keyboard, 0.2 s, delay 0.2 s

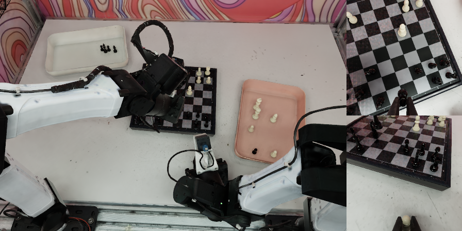R 60 682 302, -16 44 88, 98 -4 20, 10. L -12 607 408, 28 83 48, 90 -5 -44, 7. Camera 708, -1 85 53, 100 1 0

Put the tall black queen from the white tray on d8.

R> f5 i1 e1 x10 L> d1 f7 s1 k1 e1 j1 x7
